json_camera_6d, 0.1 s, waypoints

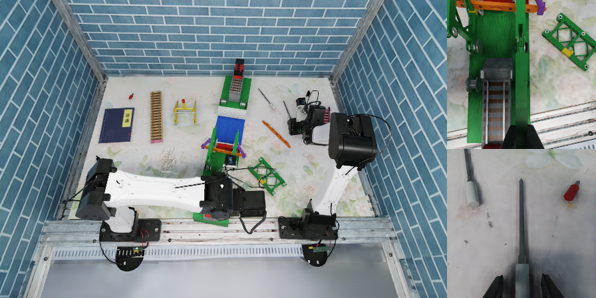R 310 -120 1078, -15 -33 93, 99 -12 11, 36. L 11 130 740, 9 -2 100, 98 15 -8, 11. Camera 890, 2 -49 -87
{"right": {"position": [0.310, -0.120, 1.078], "rotation": [-0.075, -0.935, -0.347, 0.986, -0.122, 0.114], "gripper": 0.036}, "left": {"position": [0.011, 0.130, 0.740], "rotation": [0.150, -0.988, -0.035, 0.985, 0.152, -0.082], "gripper": 0.011}}

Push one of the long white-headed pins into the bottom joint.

{"right": {"position": [0.309, -0.119, 1.078], "rotation": [-0.077, -0.936, -0.344, 0.985, -0.124, 0.118], "gripper": 0.036}, "left": {"position": [0.011, 0.130, 0.739], "rotation": [0.151, -0.988, -0.037, 0.985, 0.154, -0.080], "gripper": 0.000}}
